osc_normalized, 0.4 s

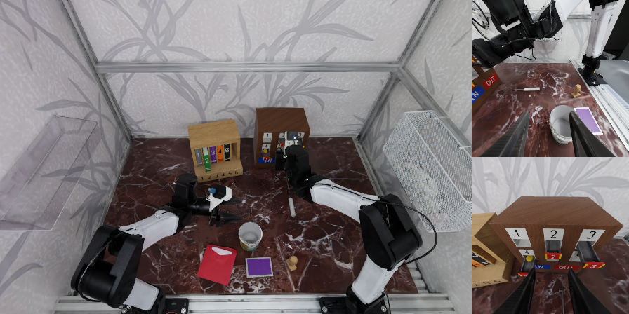R 495 -132 189, 94 4 -34, 4 -100 0, 49. L 258 49 172, 0 -98 -19, -100 0 0, 57. Camera -119 59 889, 64 0 -77, -1 -100 0

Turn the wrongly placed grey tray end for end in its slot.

[-0.101, -0.202, 0.067, -0.030, 0.131, -0.004, -0.07, 0.000, 0.000, 0.000, 0.000, 0.000, 0.000, -0.21]
